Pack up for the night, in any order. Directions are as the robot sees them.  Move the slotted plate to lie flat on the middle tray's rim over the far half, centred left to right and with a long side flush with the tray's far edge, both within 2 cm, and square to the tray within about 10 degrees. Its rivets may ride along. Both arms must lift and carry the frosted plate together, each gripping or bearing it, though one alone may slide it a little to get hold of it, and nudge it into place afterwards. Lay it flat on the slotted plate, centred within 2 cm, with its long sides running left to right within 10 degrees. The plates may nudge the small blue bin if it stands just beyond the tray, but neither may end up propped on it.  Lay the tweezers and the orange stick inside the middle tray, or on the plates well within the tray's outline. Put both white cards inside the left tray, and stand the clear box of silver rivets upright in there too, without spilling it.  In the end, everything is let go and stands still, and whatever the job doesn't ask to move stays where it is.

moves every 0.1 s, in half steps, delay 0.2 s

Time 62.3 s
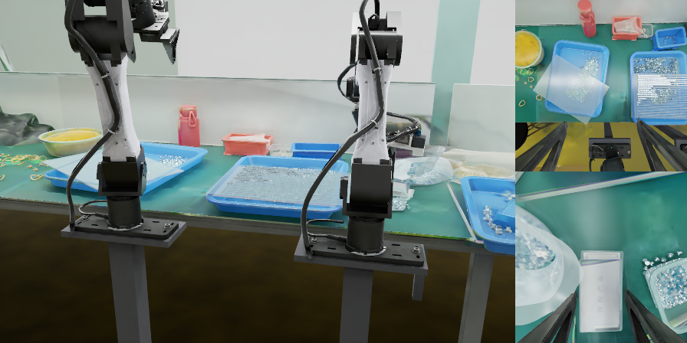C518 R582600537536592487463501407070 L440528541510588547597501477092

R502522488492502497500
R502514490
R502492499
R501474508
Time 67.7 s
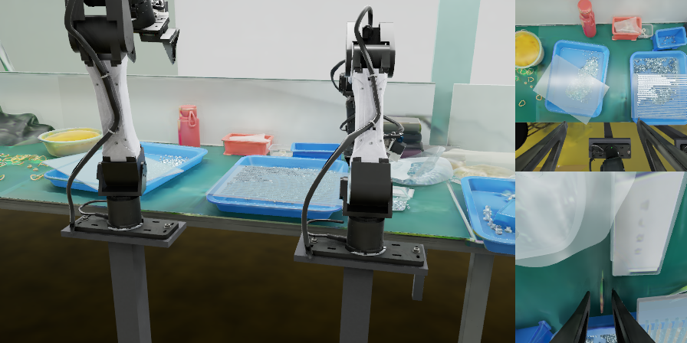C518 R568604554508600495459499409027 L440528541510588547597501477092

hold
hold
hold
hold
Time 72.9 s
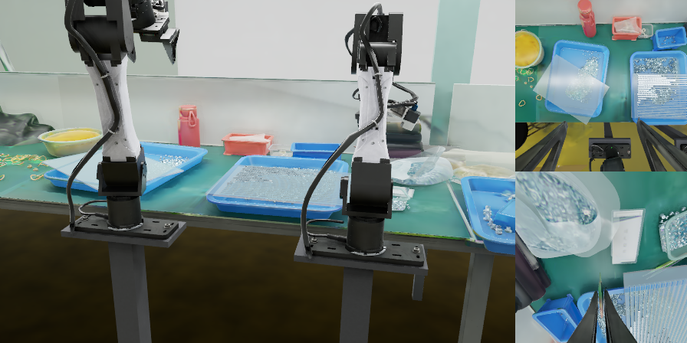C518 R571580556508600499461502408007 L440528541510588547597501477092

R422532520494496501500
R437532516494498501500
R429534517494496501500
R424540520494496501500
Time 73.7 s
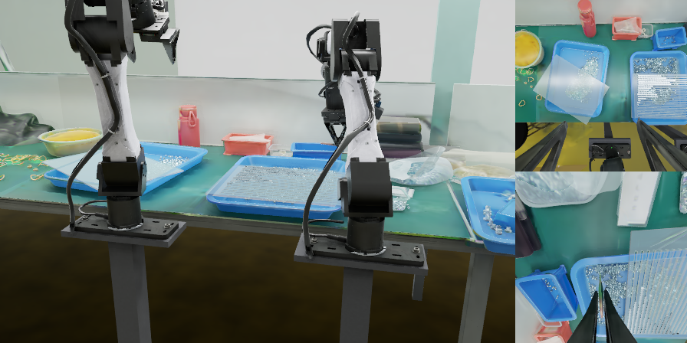C518 R552582562508600500468502405007 L440528541510588547597501477092

R445568499491498499500
R450582495496498500500
R459590489491500499500
R464584476487500499500
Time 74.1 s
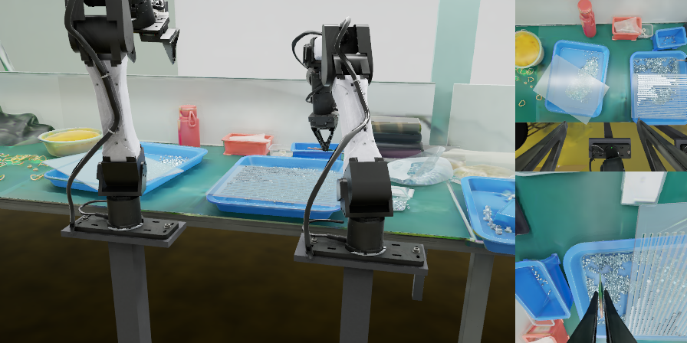C518 R544590565508600501470503405007 L440528541510588547597501477092

R474570485491500499500
R482576484488502498500
R486568487488502498500
R483564490488500498500
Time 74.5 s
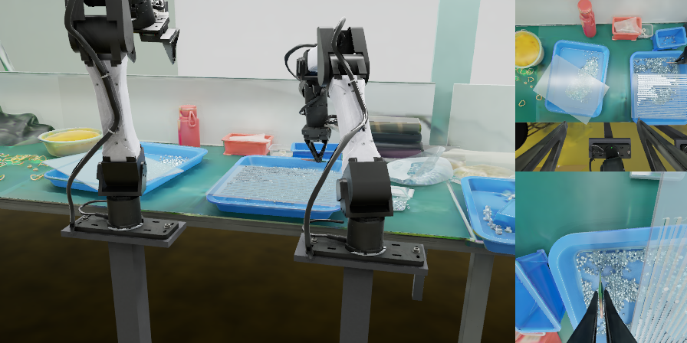C518 R542595565508600501470504405007 L440528541510588547597501477092

R485556489488500498500
R485548489488500498500
R485540491491500499514
R484534494493500499514
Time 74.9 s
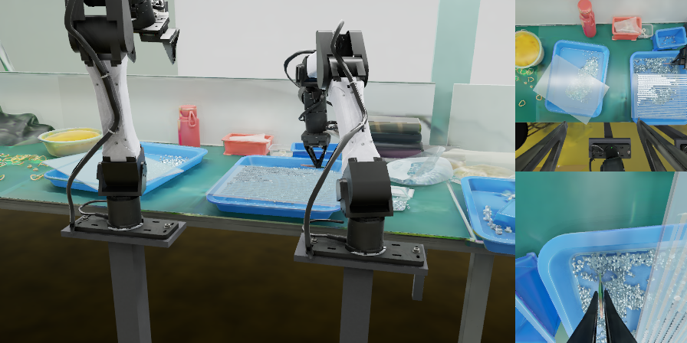C518 R542599565508600499470502405007 L440528541510588547597501477092

R484530494494500501508
R484530494494500501500
R487526495
R492516497
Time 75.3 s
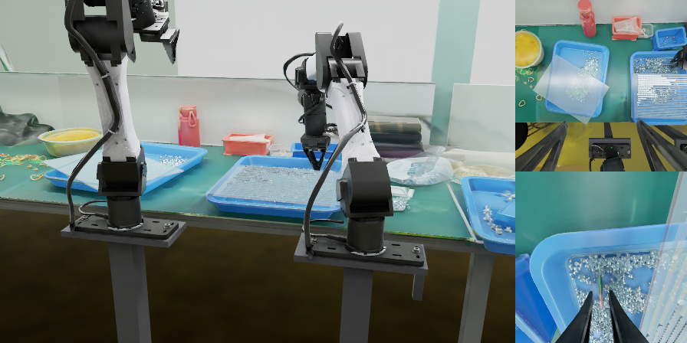C518 R541601564509600497470500405020 L440528541510588547597501477092

R495490504
R497468512
R497444512
R498430510
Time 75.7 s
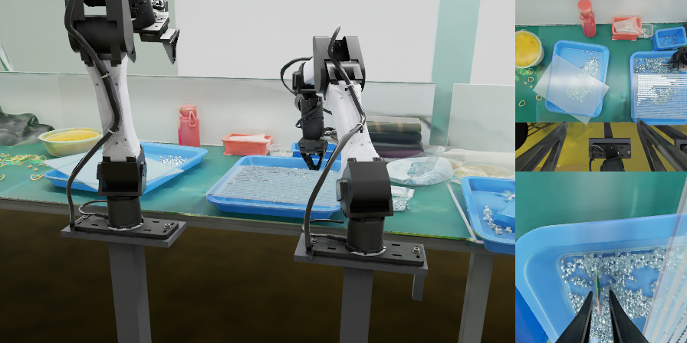C518 R540599565509600496470499405020 L440528541510588547597501477092

R499434498
R499446492
R499468487
R498470494
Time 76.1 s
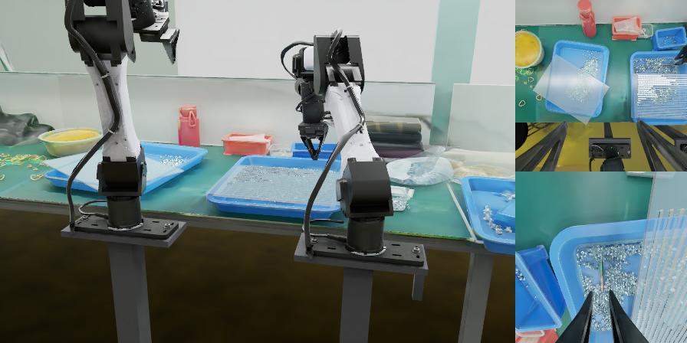C518 R540592565509599495470498405020 L440528541510588547597501477092

R497470499
R497470499
R497470499
R498470501
R498472501
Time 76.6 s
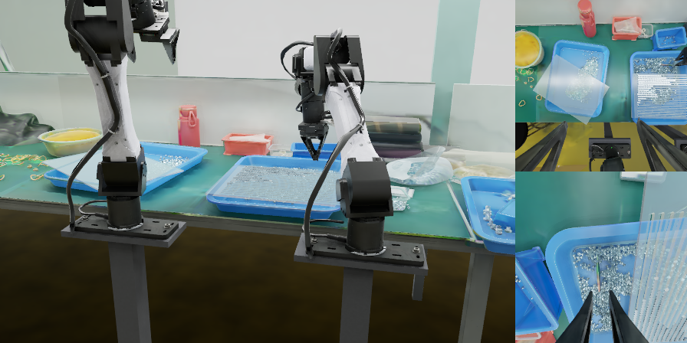C518 R540592564509599494470497405020 L440528541510588547597501477092

R499472503507500501500
R499478503
R500488500
R499502498
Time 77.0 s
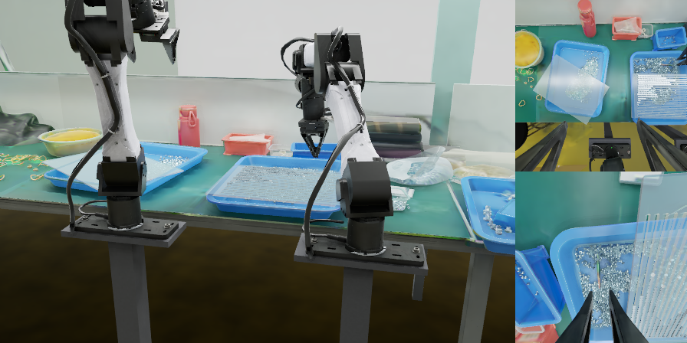C518 R540588565509600497470500405020 L440528541510588547597501477092

R498510496
R498510496
R500510496
R500510496
R500508496
R501506497
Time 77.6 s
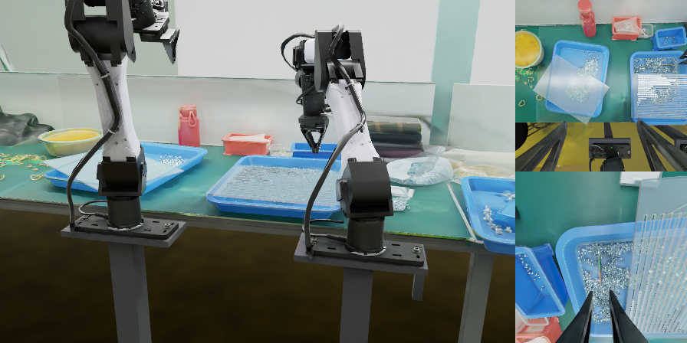C518 R540587564509600497470500405020 L440528541510588547597501477092

R499506498
R499504498
hold
hold
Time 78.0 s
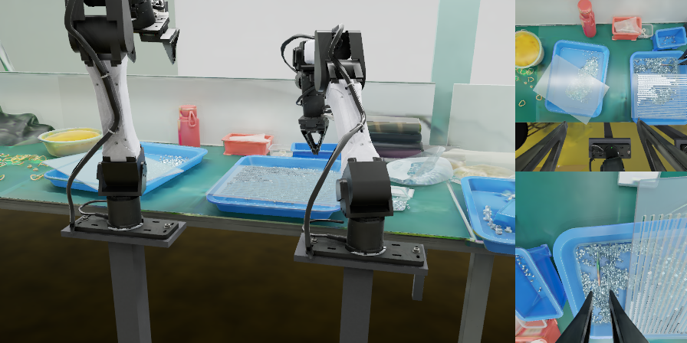C518 R540588564509600496470499405020 L440528541510588547597501477092

hold
R512490493498500496507
R523480483498500494507
R548476469496502491515
R568472456496502485512
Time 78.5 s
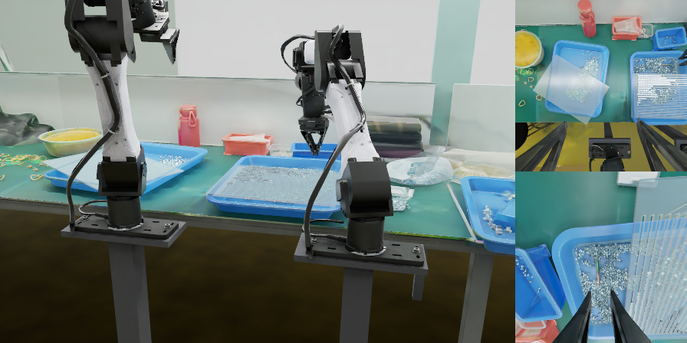C518 R540588562509599495470498405029 L440528541510588547597501477092

R578468458499502483506
R589472460500504480513
R593480458499502478513
R587488459498502479506
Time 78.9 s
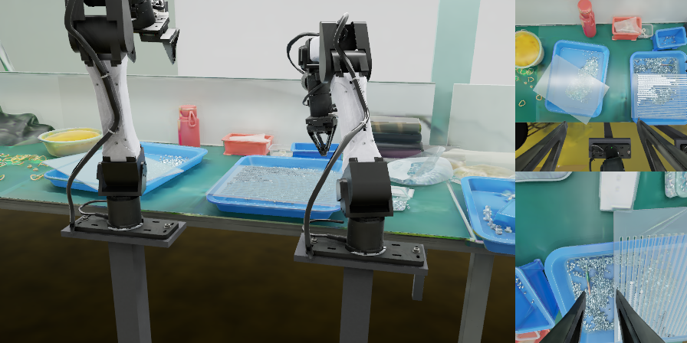C518 R549585554514599491467497406047 L440528541510588547597501477092

R589492458496500480512
R592494456496500480512
R587494459496500480506
R589498458495500478513
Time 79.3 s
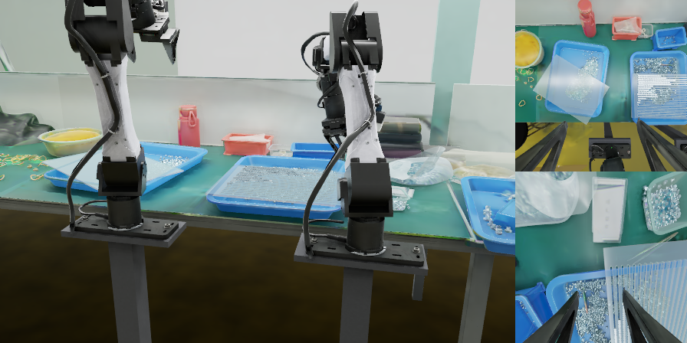C518 R558586548520597489465497406062 L440528541510588547597501477092

R589502458495500478513
R584504458495498478506
R579520460496498480508
R568534466495498483508
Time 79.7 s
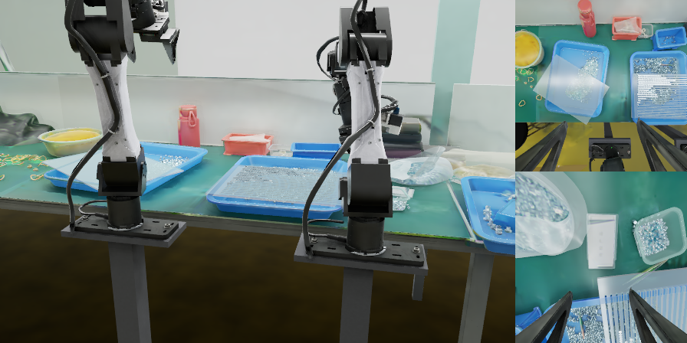C518 R571589541528595487463498407076 L440528541510588547597501477092

R552528474494498487500
R538530477493498490500
R528532484496498491500
R523532483497498493500
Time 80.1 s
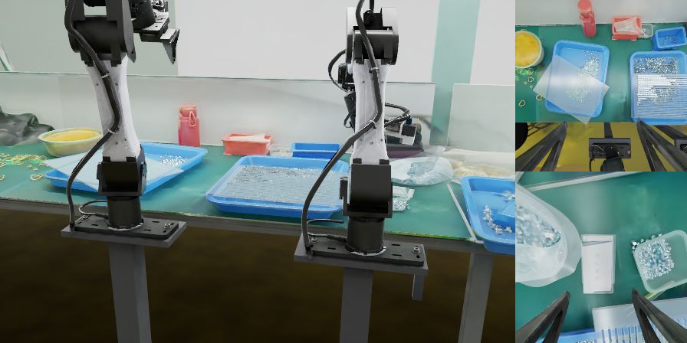C518 R576595537532594486463499407082 L440528541510588547597501477092

R522530486495498493500
R522526491495498493500
R521524493496498495500
R520526491493500494500
